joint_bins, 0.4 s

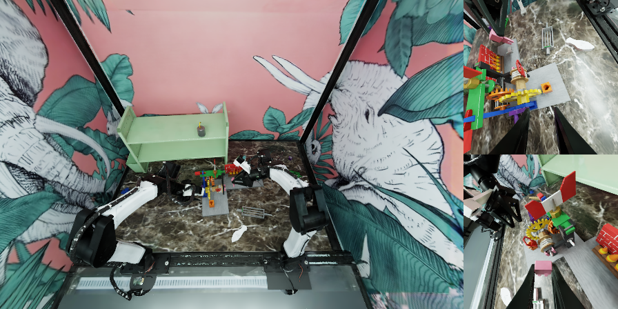R joints 13 101 70 -36 -59 -34, 333 -81 151, 1 87 -49, 87 -25 -43, 21. L joints -20 83 55 -37 39 76, 261 94 128, 8 -71 -70, -96 14 -25, 35. Camera -106 -46 891, 63 -2 -77, -1 -100 2

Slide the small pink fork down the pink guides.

133 136 126 150 114 100 0 128 128 128 128 128 128 96
